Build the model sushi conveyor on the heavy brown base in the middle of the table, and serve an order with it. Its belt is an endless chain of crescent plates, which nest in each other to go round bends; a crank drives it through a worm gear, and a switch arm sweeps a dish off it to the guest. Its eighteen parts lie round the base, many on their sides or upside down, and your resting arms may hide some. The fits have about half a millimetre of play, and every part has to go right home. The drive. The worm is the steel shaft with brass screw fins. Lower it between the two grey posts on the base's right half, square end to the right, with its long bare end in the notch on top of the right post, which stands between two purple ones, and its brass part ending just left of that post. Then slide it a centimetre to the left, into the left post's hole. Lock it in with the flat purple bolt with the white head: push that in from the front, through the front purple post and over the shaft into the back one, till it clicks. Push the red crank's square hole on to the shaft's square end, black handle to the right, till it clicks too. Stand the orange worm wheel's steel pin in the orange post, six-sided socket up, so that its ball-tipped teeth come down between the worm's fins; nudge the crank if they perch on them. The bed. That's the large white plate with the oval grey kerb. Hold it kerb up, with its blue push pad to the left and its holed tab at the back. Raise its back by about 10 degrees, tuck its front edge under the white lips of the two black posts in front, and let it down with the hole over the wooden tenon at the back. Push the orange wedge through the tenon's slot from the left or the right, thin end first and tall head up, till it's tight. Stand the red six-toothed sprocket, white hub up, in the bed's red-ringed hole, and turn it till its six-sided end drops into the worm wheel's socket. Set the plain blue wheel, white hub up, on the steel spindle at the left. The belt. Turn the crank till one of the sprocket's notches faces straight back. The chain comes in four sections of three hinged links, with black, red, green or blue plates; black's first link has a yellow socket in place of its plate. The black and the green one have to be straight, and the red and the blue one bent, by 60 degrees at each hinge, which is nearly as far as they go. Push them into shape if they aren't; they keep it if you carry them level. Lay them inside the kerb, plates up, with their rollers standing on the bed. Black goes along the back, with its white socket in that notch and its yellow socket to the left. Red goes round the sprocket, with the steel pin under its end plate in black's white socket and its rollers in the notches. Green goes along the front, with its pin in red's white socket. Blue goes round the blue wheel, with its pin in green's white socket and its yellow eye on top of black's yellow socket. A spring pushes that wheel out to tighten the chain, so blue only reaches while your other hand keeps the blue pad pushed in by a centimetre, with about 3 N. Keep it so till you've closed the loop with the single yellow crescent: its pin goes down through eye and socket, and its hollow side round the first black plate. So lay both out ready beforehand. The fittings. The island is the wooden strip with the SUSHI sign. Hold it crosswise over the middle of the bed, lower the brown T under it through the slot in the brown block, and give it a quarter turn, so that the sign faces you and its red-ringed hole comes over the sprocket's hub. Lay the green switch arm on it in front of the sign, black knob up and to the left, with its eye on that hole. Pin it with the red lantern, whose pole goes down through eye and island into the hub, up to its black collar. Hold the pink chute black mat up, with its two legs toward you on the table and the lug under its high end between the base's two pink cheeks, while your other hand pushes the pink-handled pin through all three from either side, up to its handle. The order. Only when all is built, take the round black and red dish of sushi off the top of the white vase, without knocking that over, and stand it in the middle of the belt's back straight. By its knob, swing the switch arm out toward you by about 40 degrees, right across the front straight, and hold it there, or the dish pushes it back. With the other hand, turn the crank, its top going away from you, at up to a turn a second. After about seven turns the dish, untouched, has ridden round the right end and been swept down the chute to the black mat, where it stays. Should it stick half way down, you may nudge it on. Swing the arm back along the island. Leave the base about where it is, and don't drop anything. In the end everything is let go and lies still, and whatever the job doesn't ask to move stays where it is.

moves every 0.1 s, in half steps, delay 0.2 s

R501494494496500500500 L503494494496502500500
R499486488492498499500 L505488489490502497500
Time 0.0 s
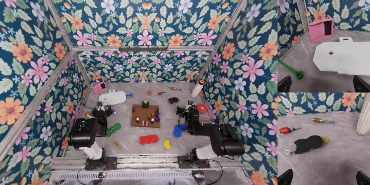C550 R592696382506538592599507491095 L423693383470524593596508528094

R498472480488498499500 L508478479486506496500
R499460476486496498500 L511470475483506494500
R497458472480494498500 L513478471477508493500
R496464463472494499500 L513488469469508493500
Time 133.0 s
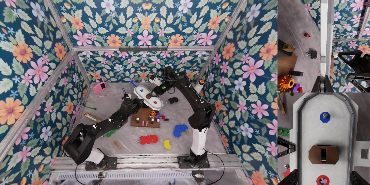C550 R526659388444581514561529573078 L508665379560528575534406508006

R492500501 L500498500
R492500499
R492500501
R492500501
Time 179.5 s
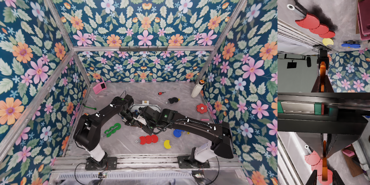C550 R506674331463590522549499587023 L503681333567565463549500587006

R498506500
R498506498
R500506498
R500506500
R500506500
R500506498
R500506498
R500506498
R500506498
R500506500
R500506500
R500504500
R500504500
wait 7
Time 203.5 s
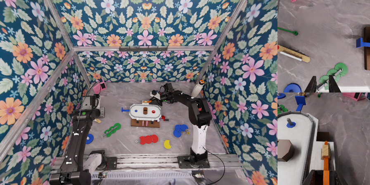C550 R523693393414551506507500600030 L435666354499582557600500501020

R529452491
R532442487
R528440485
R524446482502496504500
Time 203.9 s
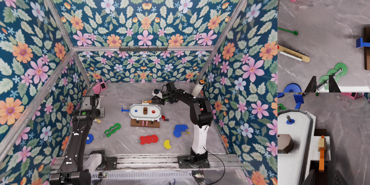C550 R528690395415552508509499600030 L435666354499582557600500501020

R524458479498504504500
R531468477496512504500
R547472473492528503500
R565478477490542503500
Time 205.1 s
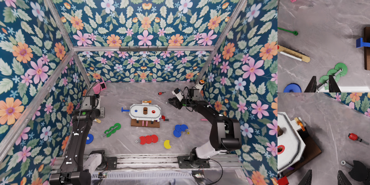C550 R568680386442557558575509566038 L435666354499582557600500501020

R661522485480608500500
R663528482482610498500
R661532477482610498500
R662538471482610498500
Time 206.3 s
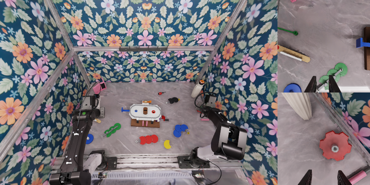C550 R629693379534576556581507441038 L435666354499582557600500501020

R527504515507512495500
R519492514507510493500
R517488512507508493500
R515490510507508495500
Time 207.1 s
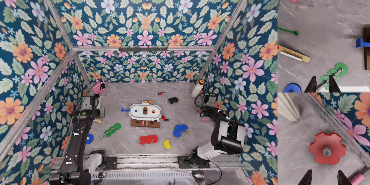C550 R632696380537576553577506437038 L435666354499582557600500501020

R511494507505506494500
R511496505505506494500
R511496505502506496500
R511496505502506496500
R511496505502506496500
R512498503502506496500
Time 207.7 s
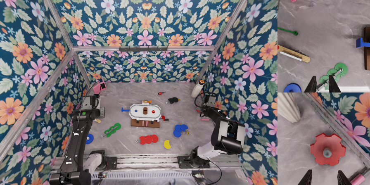C550 R632696380538575554577507437038 L435666354499582557600500501020

R512498503502506496500
R512498503502506496500
R510498503502506496500
R510498503502506496500
R510498503502506496500
R510498503502506496500
R510498503502506496500
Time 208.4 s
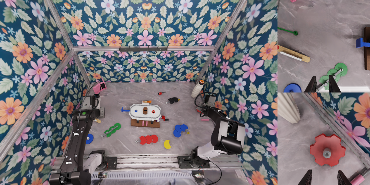C550 R632696380538575554577506436038 L435666354499582557600500501020

R508500503502504496500
R508500505
R508500503
R508500503
R508500503
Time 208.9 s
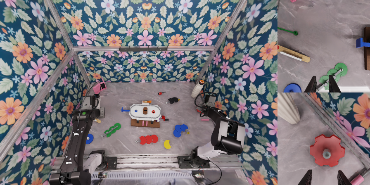C550 R632696380539575554577507436038 L435666354499582557600500501020

R508500503
R508500503
R508500503
R506500501
R504500500
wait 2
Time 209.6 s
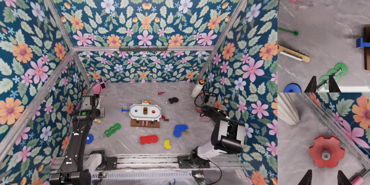C550 R633696381540574554576506436038 L435666354499582557600500501020

hold
hold
R504518504500502496500
R509532509499504494500
R515550514499506490500
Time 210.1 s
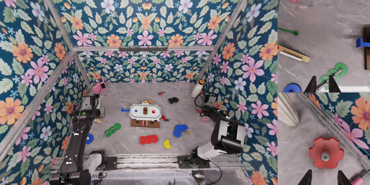C550 R634695381541573554576506435038 L435666354499582557600500501020

R515558512499506488500
R513552513501504490500
R512538517503502492500
R512522519505500492500
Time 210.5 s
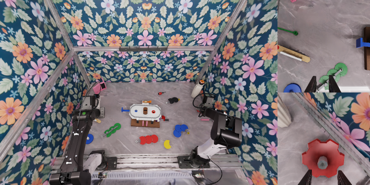C550 R637704383546573551574502432038 L435666354499582557600500501020

R510516517503498494500
R507510511
R503504506
R502498504
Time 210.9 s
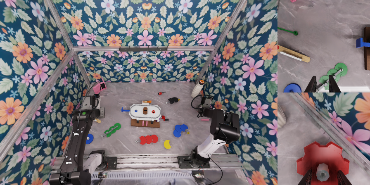C550 R638708385547571552573502432038 L435666354499582557600500501020

hold
hold
hold
R500498502498498498469
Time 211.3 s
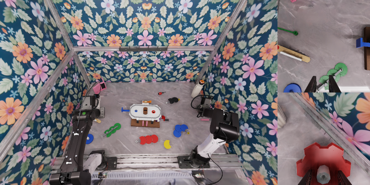C550 R638708386548570553573502432038 L435666354499582557600500501020

R500500500498498498469
R502500500500498500484
R502500500500500500490
R500500502500498500490
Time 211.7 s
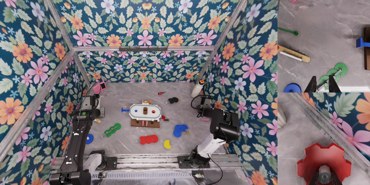C550 R638708386548570553574501432018 L435666354499582557600500501020

R498500502500498500490
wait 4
R498482502
R498464502
R498450500
R498438500
R486434500502494498490
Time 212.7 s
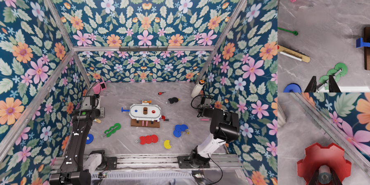C550 R638707386547572551574500432018 L435666354499582557600500501020

R474438499500488498490
R454440495496478498490
R434438493492470499490
R408428494490458499490
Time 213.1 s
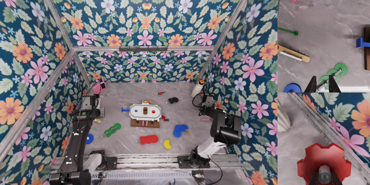C550 R637700385547571552576498435018 L435666354499582557600500501020

R394422491486450498490
R375420486482440498490
R363424479478434498490
R354432472474430497490
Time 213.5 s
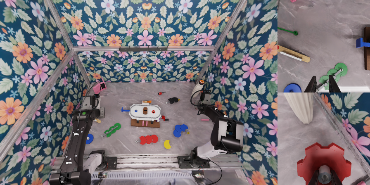C550 R622690385536573558588494454018 L435666354499582557600500501020

R351440466472428497490
R349448461470426495490
R350454457470426495490
R348462453470424495490
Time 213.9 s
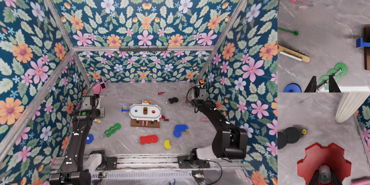C550 R599679384516579559599488489018 L435666354499582557600500501020

R348466451468424495490
R348480451466424494490
R350494454464424494490
R353510450462424494490
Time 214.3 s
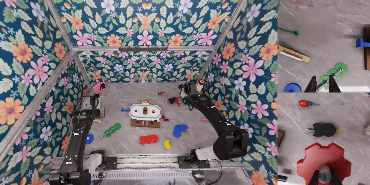C550 R574671381497584554594484530018 L435666354499582557600500501020

R355512448462424494490
R363514449466426494490
R371516450468430495490
R389520450470438495490
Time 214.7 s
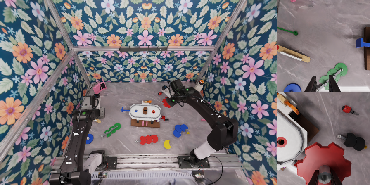C550 R549672378483591537575487565018 L435666354499582557600500501020

R403522451472444495490
R428528456476456497490
R448532460480466498490
R474532465484478498490
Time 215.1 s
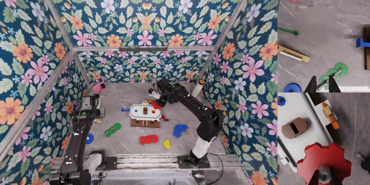C550 R532676375478595522552492585018 L435666354499582557600500501020

R485528472488486501490
R493516475490492501490
R494514477490494501490
R495512475490496501490
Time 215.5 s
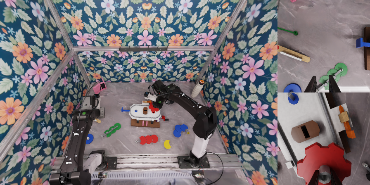C550 R529680374477596518545494589018 L435666354499582557600500501020

R495512475490496501490
R495512475490496501490
R497512475490496501490
R497512475490496501490
R497512474490496501490
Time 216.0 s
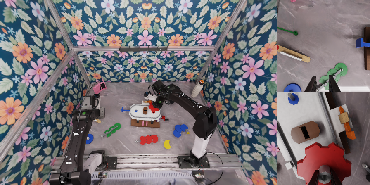C550 R529680374477596518545494589018 L435666354499582557600500501020

R497510474490496501490
R497510474488496501490
R497508475490496501490
R497508475490496501490
R497508475490496501490
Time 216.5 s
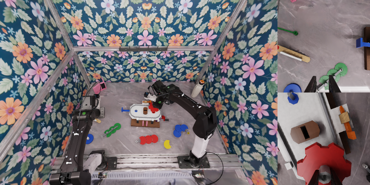C550 R529680374477596518545494589018 L435666354499582557600500501020

R497508475490496501490
R497508475490496501490
R499508476490498501490
R500508480490498501490
R502504486494500499490
R501502490
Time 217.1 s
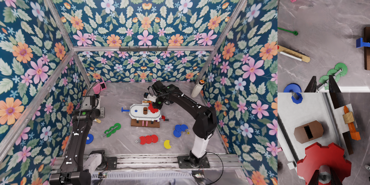C550 R529681372476596515544497590018 L435666354499582557600500501020

R503502492
R503502492
R503500494
R503500494
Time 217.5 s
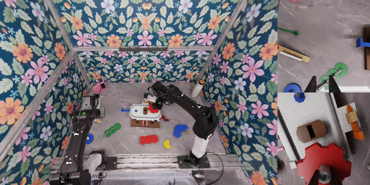C550 R528681372476596514544497590018 L435666354499582557600500501020

R503500494
R503500494
R503500494
R503500494
R503500494
R502498496
R500498496
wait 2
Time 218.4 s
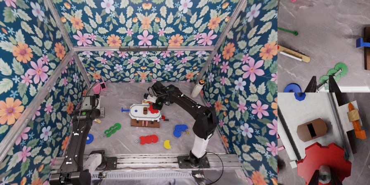C550 R529682371477596513543498590018 L435666354499582557600500501020

hold
R500496500
R500506500
R500518500
R500522502502500502490
R495518506506500505490
R493502511507500507490
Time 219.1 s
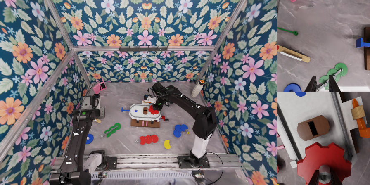C550 R529685369479597511543499590018 L435666354499582557600500501020

R493492513509500507490
R493490513508500505490
R495490511506500505490
R495490510506500505490
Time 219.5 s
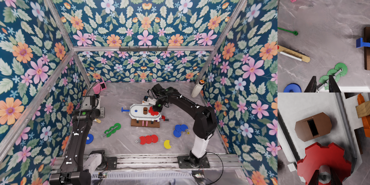C550 R529687370478597512543499590018 L435666354499582557600500501020

R497490510506500505490
R497490510506500505490
R497490508
R497490508
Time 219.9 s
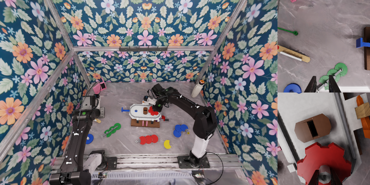C550 R529687370477597512543499590018 L435666354499582557600500501020

R497490508
R497490508
R497490508
R497490508
R497490508
R499490506
R499490506
R502490504
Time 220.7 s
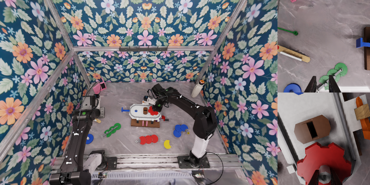C550 R528687370476596513543499590018 L435666354499582557600500501020

R502490504
R502490502
R502490502
R502490502
R502490502
R502490502
R502492502
R502494502
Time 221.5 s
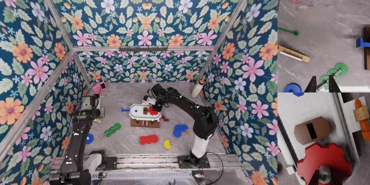C550 R528686370476596513543498590018 L435666354499582557600500501020

R502496502
hold
hold
R502506502498500498490
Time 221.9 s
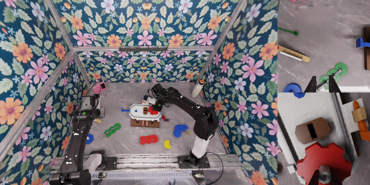C550 R528686371475596514543498590018 L435666354499582557600500501020

R502512502
R502518502
R502524502
R502528502
R502528504
R500528504
R500530504
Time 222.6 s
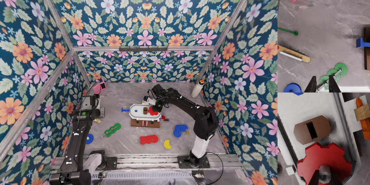C550 R528688370476596514543498590018 L435666354499582557600500501020

R500524504
R500518504
R500514504
R500514502
